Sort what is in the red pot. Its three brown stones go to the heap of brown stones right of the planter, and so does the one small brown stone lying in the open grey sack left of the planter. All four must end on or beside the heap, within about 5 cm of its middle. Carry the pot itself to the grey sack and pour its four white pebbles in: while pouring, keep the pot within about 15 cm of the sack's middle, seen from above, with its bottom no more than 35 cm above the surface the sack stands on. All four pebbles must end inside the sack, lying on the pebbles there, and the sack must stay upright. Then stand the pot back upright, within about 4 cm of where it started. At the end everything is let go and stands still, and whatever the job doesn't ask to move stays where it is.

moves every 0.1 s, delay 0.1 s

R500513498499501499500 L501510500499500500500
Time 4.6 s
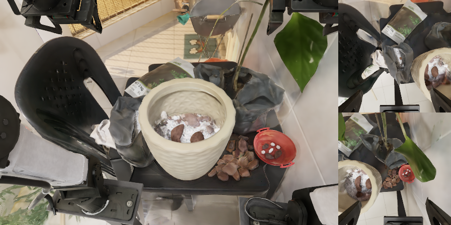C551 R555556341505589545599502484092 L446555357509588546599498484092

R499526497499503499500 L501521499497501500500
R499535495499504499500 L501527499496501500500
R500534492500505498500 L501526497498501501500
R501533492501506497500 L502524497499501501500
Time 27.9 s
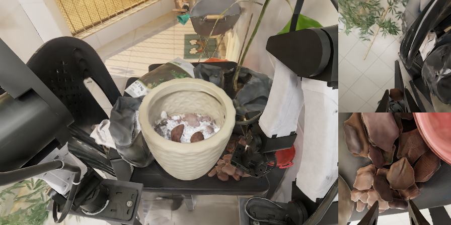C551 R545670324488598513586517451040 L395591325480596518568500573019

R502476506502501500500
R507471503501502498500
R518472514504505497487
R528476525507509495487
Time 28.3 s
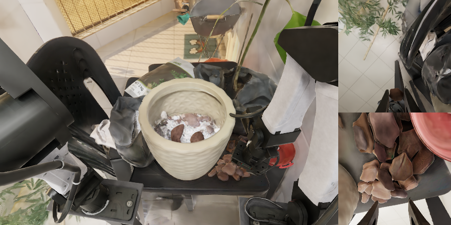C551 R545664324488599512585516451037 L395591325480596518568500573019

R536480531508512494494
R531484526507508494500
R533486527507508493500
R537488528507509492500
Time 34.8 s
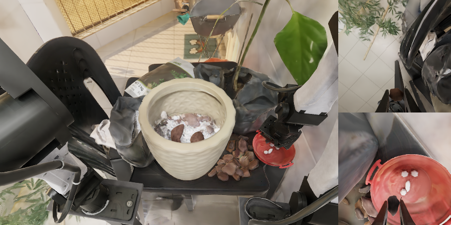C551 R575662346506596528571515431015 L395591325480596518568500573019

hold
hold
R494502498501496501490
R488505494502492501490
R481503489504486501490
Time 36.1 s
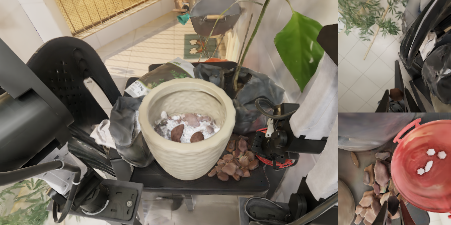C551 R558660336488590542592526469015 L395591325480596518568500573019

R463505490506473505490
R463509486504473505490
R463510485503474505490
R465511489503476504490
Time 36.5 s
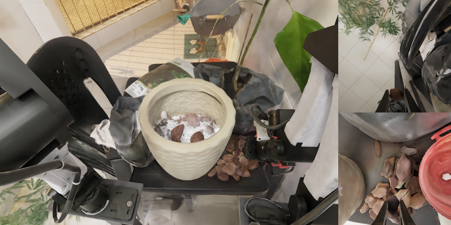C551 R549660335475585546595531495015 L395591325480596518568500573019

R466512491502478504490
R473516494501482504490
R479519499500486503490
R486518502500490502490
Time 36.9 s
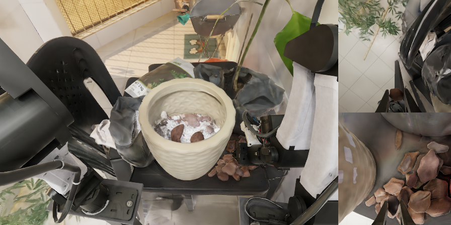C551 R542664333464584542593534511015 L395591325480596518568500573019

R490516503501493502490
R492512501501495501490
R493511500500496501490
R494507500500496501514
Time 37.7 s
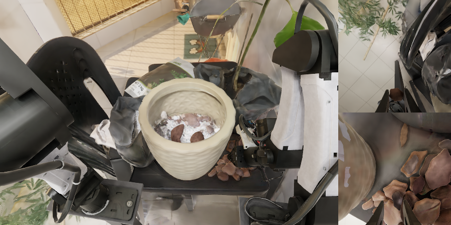C551 R540667333462583541592535515025 L395591325480596518568500573019

R497502500
R497497504502499501500
R497493507503499501500
R497489505
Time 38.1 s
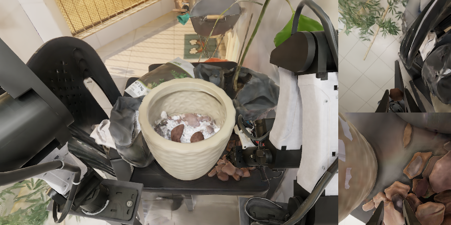C551 R539667334460582541592536517025 L395591325480596518568500573019

R499485504
R502478500501500499500
R505473494500499498500
R513473492501494492505
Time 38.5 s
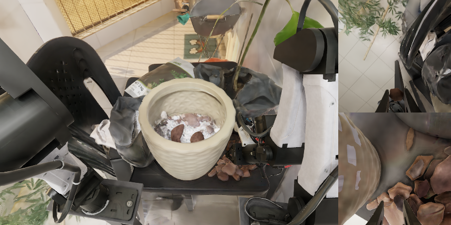C551 R538664334460582540592536518025 L395591325480596518568500573019

R520476490503490486505
R526481495505486482500
R530485499506485479500
R532489499505484478500
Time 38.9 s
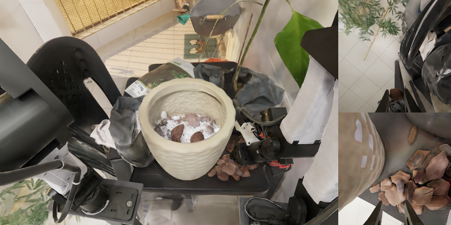C551 R542658329464587533592528528030 L395591325480596518568500573019

R533489503506483477500
R534489506506483477500
R535489507506483476500
R535489505506483476500
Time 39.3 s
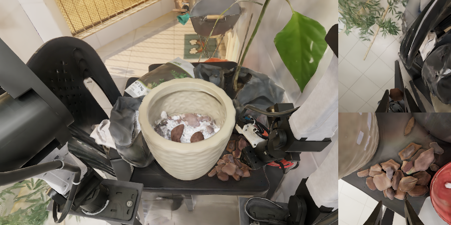C551 R549655326476593528587509548030 L395591325480596518568500573019

R535489504505484476500
R535490502504484476500
R535490501504484476500
R534491500503484475500
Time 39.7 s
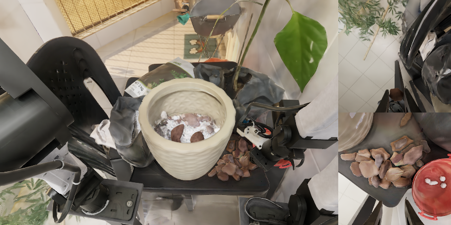C551 R557654325489595528577490564030 L395591325480596518568500573019

R533492497502485475500
R531495493501485475500
R530498490500486475500
R526507489499487476500
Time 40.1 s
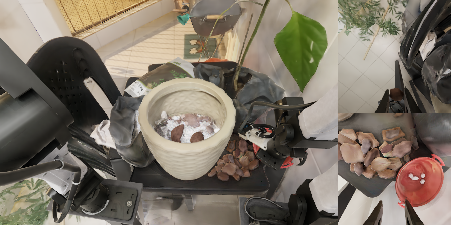C551 R564652326504595531560473575030 L395591325480596518568500573019

R522512491499489478500
R517514487496493484500
R512515484494496489500
R509512489496499493500
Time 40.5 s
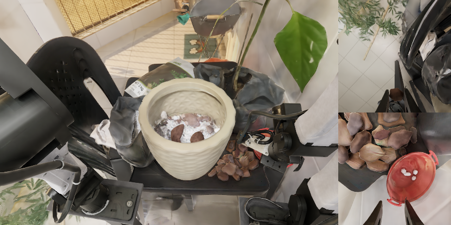C551 R568655327515593534547463580030 L395591325480596518568500573019

R507512490496500495500
R506511490496501496500
R506510492497501497500
R506510493498502497500
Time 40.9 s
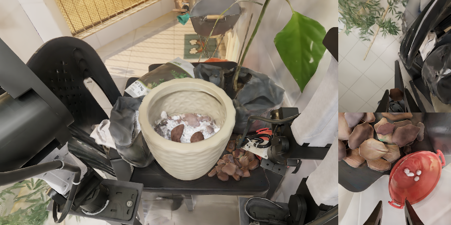C551 R569659326516593533545464582030 L395591325480596518568500573019

R506509494498502497500
R506506493498502497500
R506503494498502497500
R506501495499502497500
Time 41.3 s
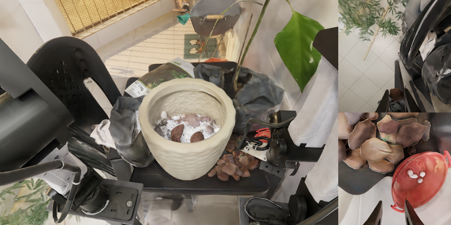C551 R569661326516593532545464582030 L395591325480596518568500573019

R506500495499503497500
R506500495499503497500
R506500495499503497500
R505500495499502498500
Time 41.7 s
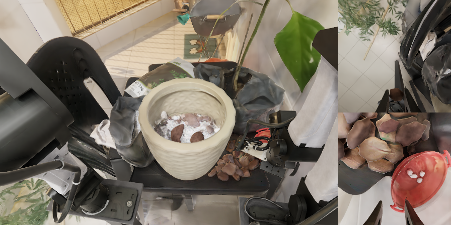C551 R569661326517593532545464582030 L395591325480596518568500573019

R503500495
R502501495
R502500497
hold
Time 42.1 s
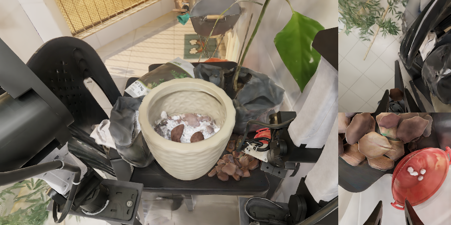C551 R570661325518593531545464582030 L395591325480596518568500573019

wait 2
R503508503
R507516506
R509523507
R509523511
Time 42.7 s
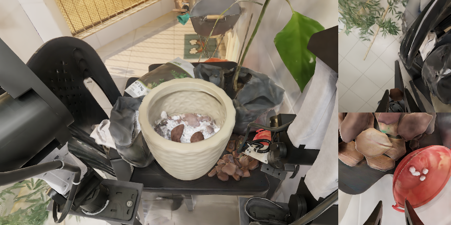C551 R572666324519593530546464581030 L395591325480596518568500573019

R506517514
R503514512
R501509511
R501507510
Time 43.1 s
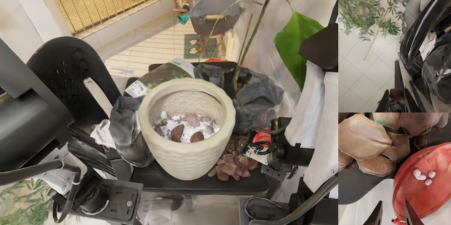C551 R573671326520593530546464581030 L395591325480596518568500573019

R500504509502498501471
R500503508501498501470
R499502507501499501490
R498504500
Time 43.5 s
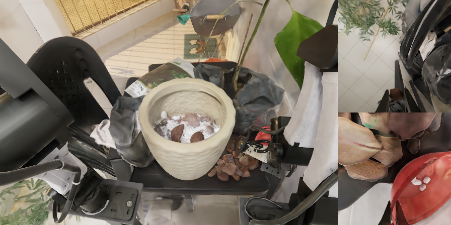C551 R574670329521592533544461581004 L395591325480596518568500573019

R498504500
R498504500
R499500504500499502497
R500496508502499501497
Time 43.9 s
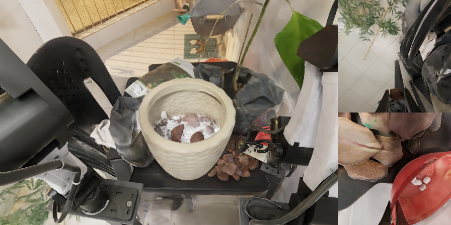C551 R574671329521592533544461581004 L395591325480596518568500573019

R500491507
R500487507
R499477504
R499469503503500501497
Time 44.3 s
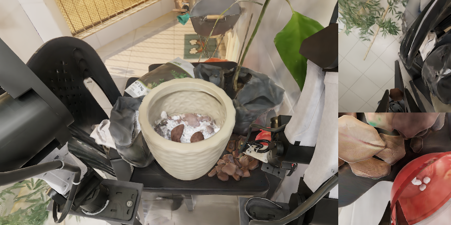C551 R574669327520594529544465582004 L395591325480596518568500573019

R499461503504500501497
R499460502504500501497
R499471504505500501497
R500483507505500500497
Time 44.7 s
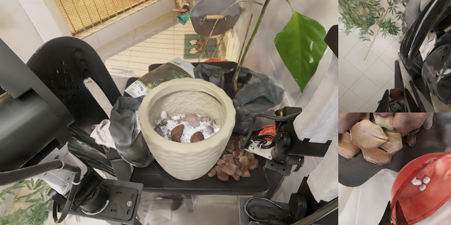C551 R573658326519594529544466583004 L395591325480596518568500573019

R500493504503500501497
R500495503
R500494505504500500497
R500494505504500500497
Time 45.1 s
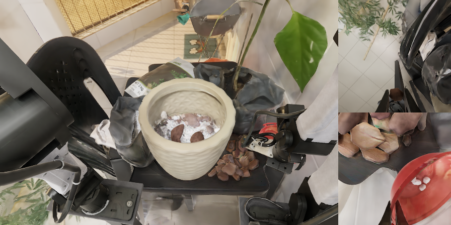C551 R573658326519594529545466583004 L395591325480596518568500573019

R500495504
R500497504
R500498503
hold
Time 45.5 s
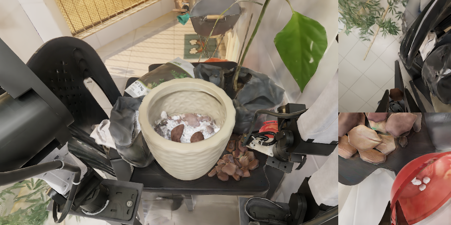C551 R573657327519593531545464582004 L395591325480596518568500573019

hold
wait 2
R497489497501502503497
R493478494502503506497
R488459494504505511497
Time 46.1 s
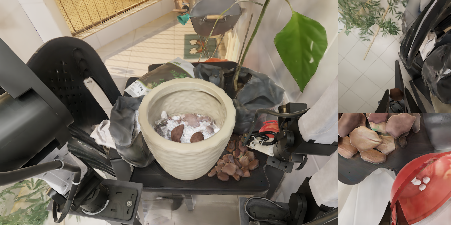C551 R573655326518593531545464582004 L395591325480596518568500573019

R484446497506506514497
R482436506509508516497
R482429519511510516497
R478427529512512514497
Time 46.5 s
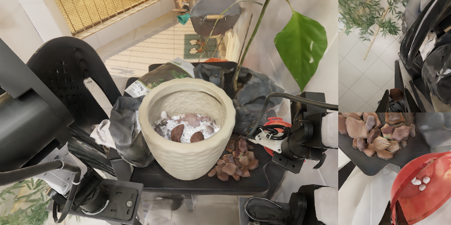C551 R567636321506595531556471577004 L395591325480596518568500573019

R473429532511513512498
R464434532509513510498
R460437531507513509498
R458440530506515506498
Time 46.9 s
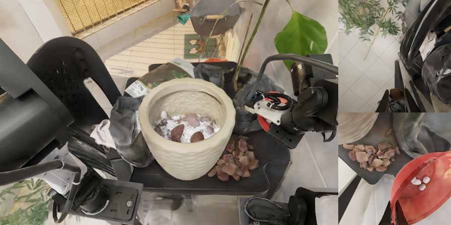C551 R556615329498592539566472570004 L395591325480596518568500573019

R458442530506517504498
R456449530505517503498
R455453530505518502498
R458463527505516501498
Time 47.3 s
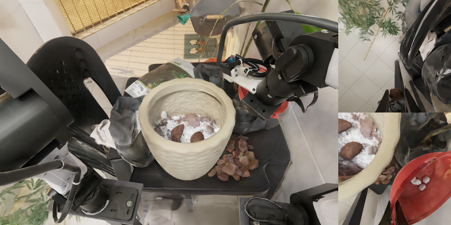C551 R540598337498591542573473563004 L395591325480596518568500573019

R462471524505515501498
R466476520504513500498
R476482516504510500498
R473484517505509500498
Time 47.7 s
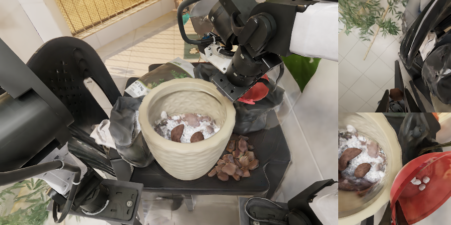C551 R528592342499590544579473555004 L395591325480596518568500573019

R469486518504508499498
R460486520504507499498
R470490516504507499498
R470491516505507499498
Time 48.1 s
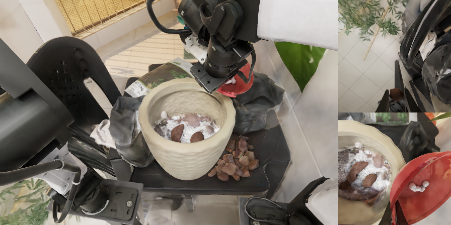C551 R516589347500589546582474550004 L395591325480596518568500573019

R467491517505507499498
R459491520505506499498
R469494516504505499498
R469495516505506499498
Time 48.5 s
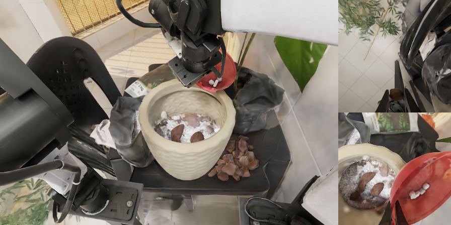C551 R505588351501588548585474546004 L395591325480596518568500573019

R465495518506506499498
R458495520506506499498
R468498515505505498498
R469498517506505499498
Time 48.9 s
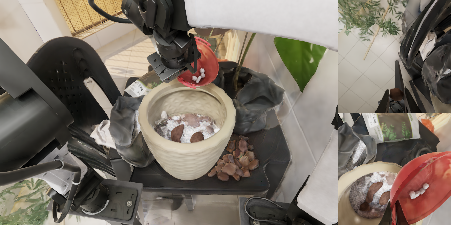C551 R494587355501586550587474542003 L395591325480596518568500573019

R466497519507505499498
R459498522508505499498
R468501516506504498498
R468502516507505499498
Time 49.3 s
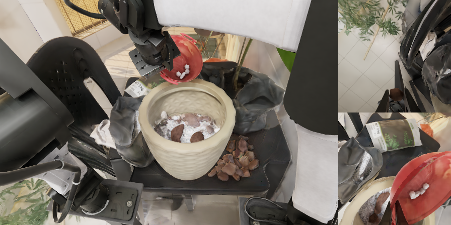C551 R483587361501584554589475538003 L395591325480596518568500573019

R466501518509506500498
R459501521511506500498
R467504515508505499498
R468507515509505500498
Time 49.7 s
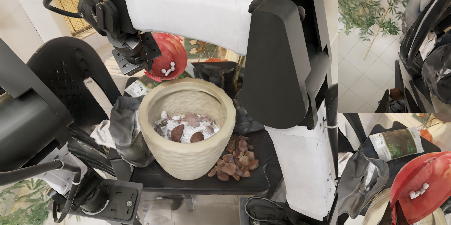C551 R472588366501581559591475533003 L395591325480596518568500573019

R466507517511506501498
R460509519512507502498
R467509514510506500498
R469515512511507501498
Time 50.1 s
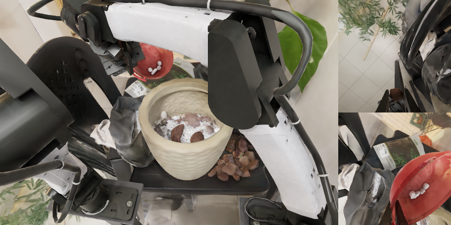C551 R462591371500576565593477527003 L395591325480596518568500573019

R468517513513508503498
R463521514515509504498
R472519509511507501498
R476524506512509502498
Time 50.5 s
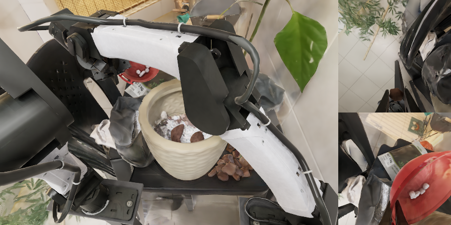C551 R453596375500570571596480520003 L395591325480596518568500573019

R476525506515511505498
R476527505515511505498
R479539501515513504498
R481545501516515506498
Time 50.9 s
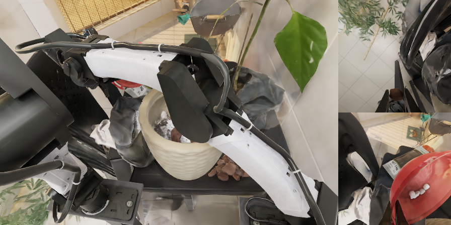C551 R443603378499560580599489509003 L395591325480596518568500573019

R488542499517516507498
R497539496516517507498
R505533494515517506498
R508530493514516506498
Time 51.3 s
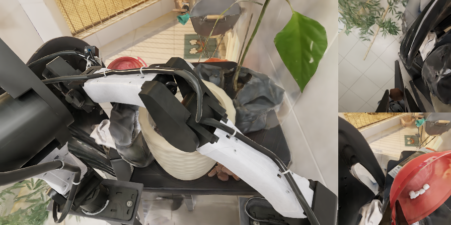C551 R439612380503546589600504495003 L395591325480596518568500573019

R509527491513515506498
R510525489512513505498
R509522488511512505498
R509520488510512504498
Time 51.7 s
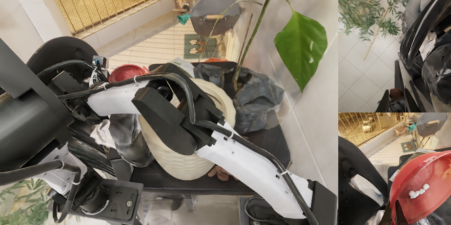C551 R440615380508536593597518485003 L395591325480596518568500573019

R508515488509511505498
R508515488509511506498
R509515487509510506498
R508512487509510507498
